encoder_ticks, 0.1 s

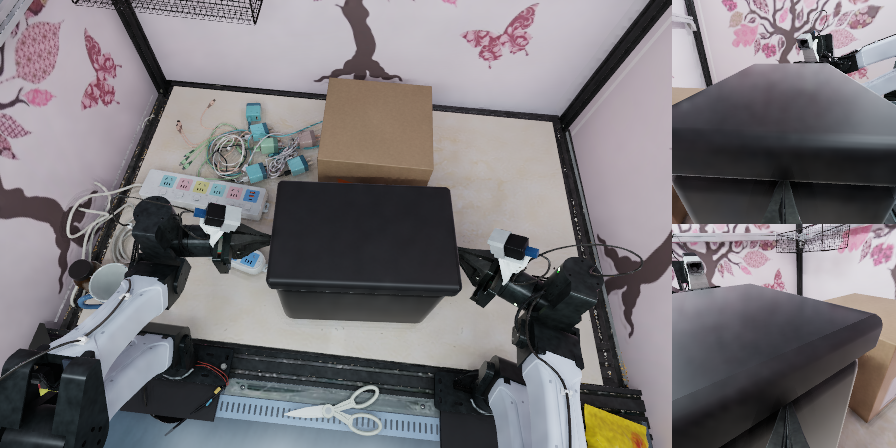R joints -16 37 14 11 -76 -10, 209 -192 216, 49 87 -6, 87 -49 -4, 0. L joints -1 57 16 38 81 3, 195 131 216, 13 -99 -2, -99 -13 -1, 0. Camera -82 0 841, 46 3 -89, 10 -99 2
1872,2472,2211,2169,1188,1939,0,2035,2695,2225,2480,2973,2086,0

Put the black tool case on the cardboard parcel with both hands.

1885,2453,2229,2237,1145,1948,0,2024,2689,2243,2597,2975,2058,0
